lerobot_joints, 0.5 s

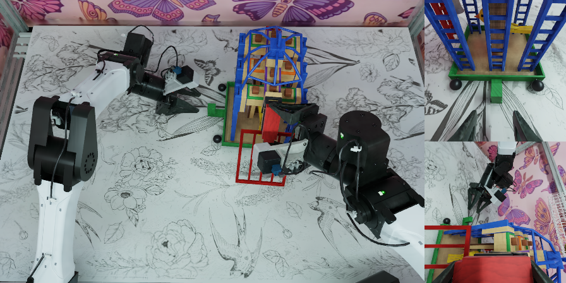R joints 22 63 41 -2 -22 -74, 311 -111 238, 64 67 -37, 55 -6 84, 76. L joints -13 143 111 -43 59 74, 467 47 54, -7 -87 -50, -100 8 -1, 43. Camera 3 2 866, 40 0 -92, 0 -100 0
{"right_j1.pos": 21.8, "right_j2.pos": 62.7, "right_j3.pos": 41.1, "right_j4.pos": -2.2, "right_j5.pos": -21.9, "right_j6.pos": -74.3, "right_grip.pos": 82, "left_j1.pos": -12.9, "left_j2.pos": 143.2, "left_j3.pos": 111.2, "left_j4.pos": -43.2, "left_j5.pos": 59.2, "left_j6.pos": 73.7, "left_grip.pos": 46}

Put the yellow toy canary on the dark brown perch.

{"right_j1.pos": 22.3, "right_j2.pos": 68.9, "right_j3.pos": 23.8, "right_j4.pos": 40.4, "right_j5.pos": -18.1, "right_j6.pos": -87.0, "right_grip.pos": 77, "left_j1.pos": -12.9, "left_j2.pos": 143.2, "left_j3.pos": 111.2, "left_j4.pos": -43.2, "left_j5.pos": 59.0, "left_j6.pos": 73.7, "left_grip.pos": 48}
